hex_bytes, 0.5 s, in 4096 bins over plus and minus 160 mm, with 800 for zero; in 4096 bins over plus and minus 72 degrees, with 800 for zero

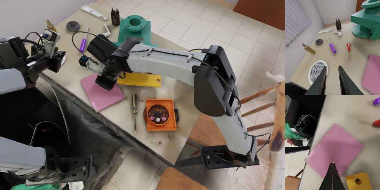R -144 531 332, -46 88 14, 32 2 95, 3. L -323 469 440, 21 42 88, 88 31 -36, 30. Camera 605, 4 89 46, 100 -4 0

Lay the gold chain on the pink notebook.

7A080A9308047FF7FBFFF800800800800800800AD8
